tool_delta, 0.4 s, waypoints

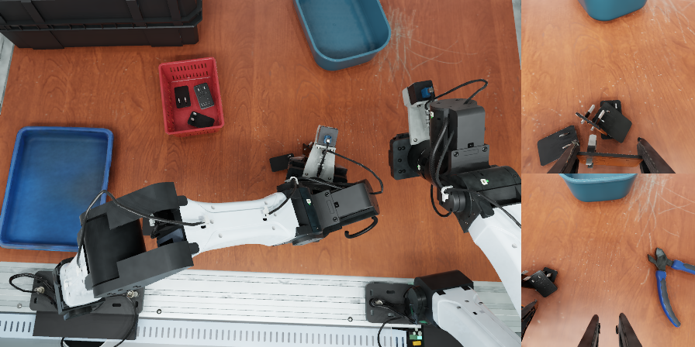R 257 723 256, -10 82 56, 98 0 18, 18. L 120 799 238, 14 67 73, 98 1 -19, 50. Camera 855, 2 96 26, 100 -2 0

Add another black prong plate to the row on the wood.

R500500500500500500501 L509498491499501499494
